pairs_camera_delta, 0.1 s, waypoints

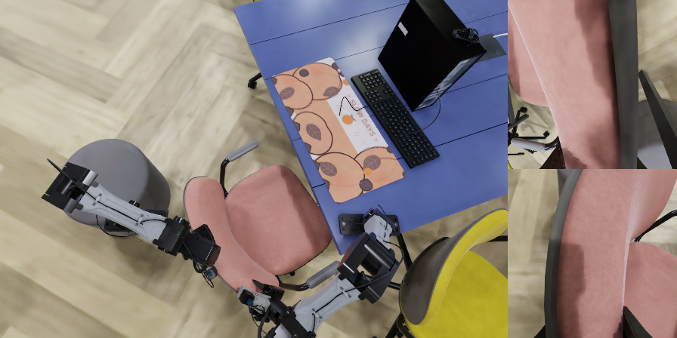R -5 376 887, -62 -23 75, 48 -87 12, 45. L -154 236 911, 20 26 95, -85 52 4, 43. Camera 978, 0 -36 -93

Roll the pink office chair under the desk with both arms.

R: position x=+10 y=-41 z=+17 rotation rx=-2.3 ry=-0.2 rz=+0.3 grip=-9 | L: position x=+16 y=-46 z=+18 rotation rx=+1.0 ry=+0.3 rz=-1.2 grip=-10
